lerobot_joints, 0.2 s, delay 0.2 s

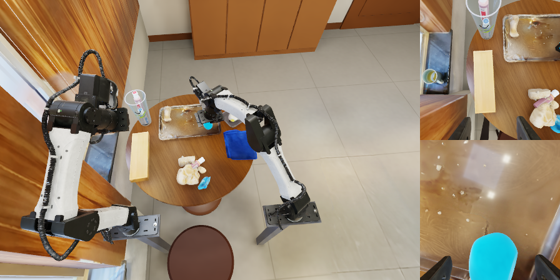R joints 34 140 123 -59 0 18, 444 -14 44, 20 14 -97, 28 -96 -7, 79. L joints -12 72 98 -83 -7 -11, 260 274 330, 55 1 -84, 1 -100 0, 43. Camera -193 2 900, 53 -2 -85, -7 -100 -3
{"right_j1.pos": 33.8, "right_j2.pos": 139.7, "right_j3.pos": 122.7, "right_j4.pos": -58.8, "right_j5.pos": 0.1, "right_j6.pos": 17.6, "right_grip.pos": 84, "left_j1.pos": -12.2, "left_j2.pos": 71.7, "left_j3.pos": 97.6, "left_j4.pos": -83.3, "left_j5.pos": -6.9, "left_j6.pos": -10.8, "left_grip.pos": 46}

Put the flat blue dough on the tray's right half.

{"right_j1.pos": 35.2, "right_j2.pos": 133.6, "right_j3.pos": 123.1, "right_j4.pos": -65.7, "right_j5.pos": -0.3, "right_j6.pos": 12.9, "right_grip.pos": 85, "left_j1.pos": -12.2, "left_j2.pos": 71.7, "left_j3.pos": 97.6, "left_j4.pos": -83.3, "left_j5.pos": -6.9, "left_j6.pos": -10.8, "left_grip.pos": 47}
